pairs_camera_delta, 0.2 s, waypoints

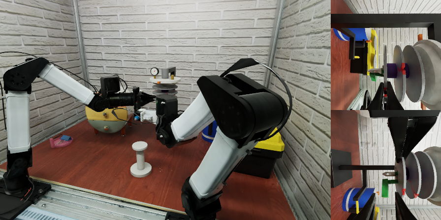R 0 -2 725, 0 -32 95, 0 -95 -32, 30. L -50 -52 779, 98 -6 16, -1 -95 -32, 4. Camera 462, 0 -95 -32

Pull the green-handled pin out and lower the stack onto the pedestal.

R: rotation rx=-0.1 ry=+0.1 rz=-0.1 grip=+1 | L: position x=-5 y=-1 z=+5 rotation rx=-0.4 ry=-1.6 rz=+0.1 grip=-4
